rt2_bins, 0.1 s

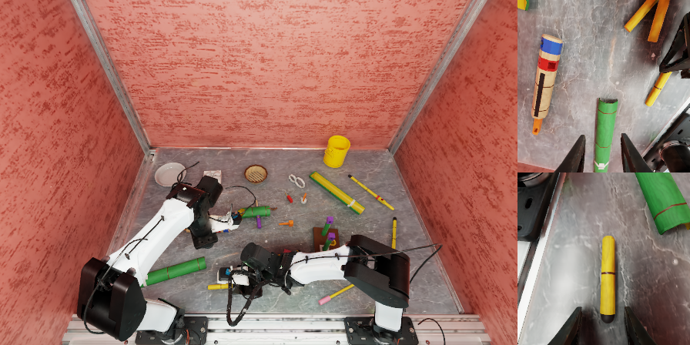R 122 131 21, -6 68 -73, 99 10 1, 36. L 220 213 138, 2 -2 -100, -93 -38 -1, 33. Camera -116 61 883, 63 -1 -77, 0 -100 1

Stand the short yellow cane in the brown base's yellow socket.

0 128 130 126 128 129 128 157 128 128 128 128 128 128 162
